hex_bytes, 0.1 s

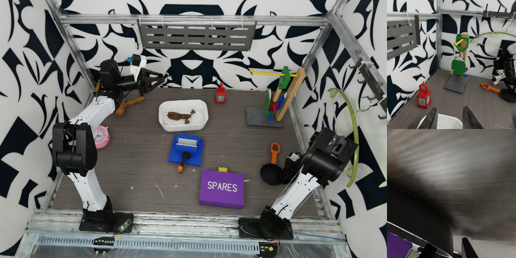R 388 905 353, -49 83 -26, 82 35 -46, 26. L -127 588 640, 97 2 24, 24 -2 -97, 28. Camera 925, 0 82 57, 100 0 0

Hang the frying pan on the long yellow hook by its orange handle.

7FF7FC80180F7E8807FFF800800800800800800B10
